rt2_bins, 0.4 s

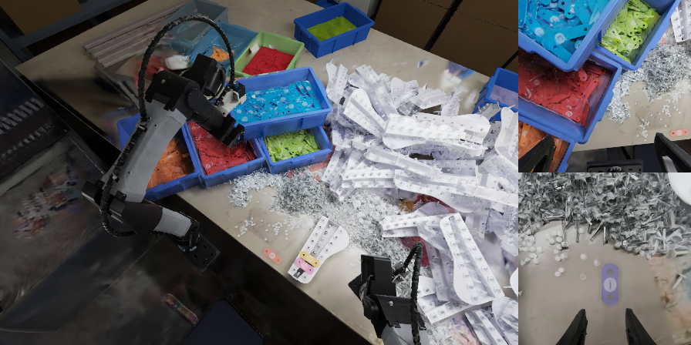R 236 -207 60, 38 -9 -92, -26 -97 -1, 38. L 276 347 294, 45 -2 -89, -2 -100 1, 93. Camera -8 -3 823, 39 32 -87, 64 -77 0

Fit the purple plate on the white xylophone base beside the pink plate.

0 128 128 128 129 127 128 151 128 128 128 128 128 128 0
